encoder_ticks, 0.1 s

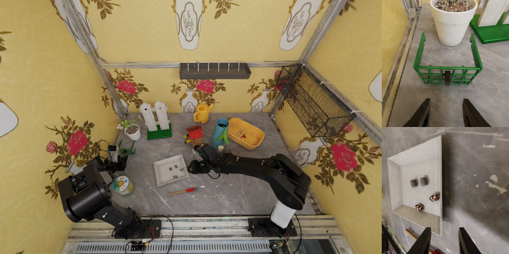R joints 48 106 62 -11 -18 42, 263 58 50, 14 61 -78, 25 -79 -57, 33. L joints 41 97 32 25 37 26, 346 468 48, 85 -6 -52, -6 -100 1, 39. Camera -59 61 802, 64 0 -77, -1 -100 -1
2591,3258,2753,1927,1848,2522,33,2510,3152,2410,2333,2468,2345,39

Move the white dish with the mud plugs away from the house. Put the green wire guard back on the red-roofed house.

2591,3258,2753,1927,1848,2523,34,2510,3152,2410,2332,2468,2345,40
